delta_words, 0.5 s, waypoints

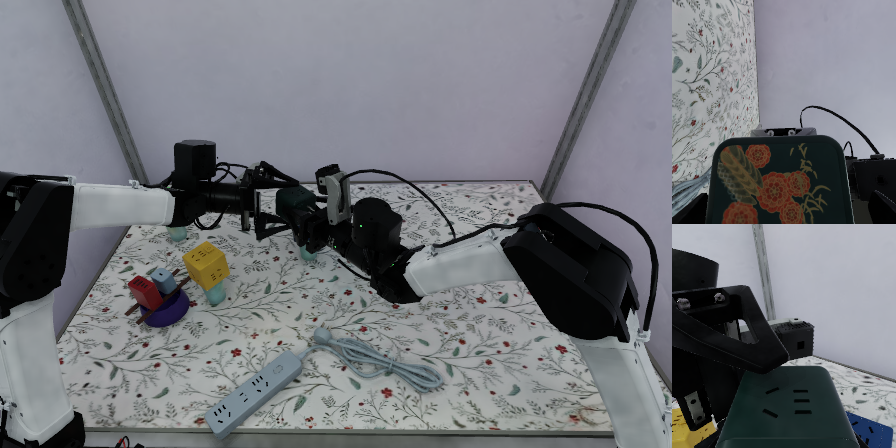R -77 443 566, -72 -6 69, 68 14 72, 58. L -91 437 566, 99 13 -1, 13 -99 4, 93. Camera 650, -1 65 76, 100 2 0

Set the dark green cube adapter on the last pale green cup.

R up 2 tipaway 0 close 16 L right 1 down 1 away 8 ccw 1 close 41
